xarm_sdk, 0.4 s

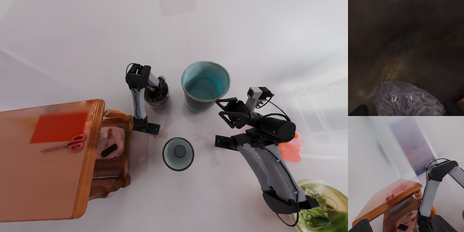R 85 -111 560, 7 94 32, 87 10 -48, 65. L 334 381 74, 3 54 -84, 80 -52 -31, 82. Camera -81 0 916, 27 15 -95, 20 -98 -10
right.set_servo_cartesian([84.6, -111.3, 560.5, -55.9, -55.0, -33.1])
right.set_gripper_position(602)
left.set_servo_cartesian([333.6, 381.4, 74.1, -159.9, -26.8, 47.3])
left.set_gripper_position(758)

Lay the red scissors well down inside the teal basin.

right.set_servo_cartesian([84.6, -111.3, 560.5, -55.9, -54.9, -33.1])
right.set_gripper_position(603)
left.set_servo_cartesian([324.7, 381.0, 108.6, -157.7, -25.1, 46.7])
left.set_gripper_position(757)
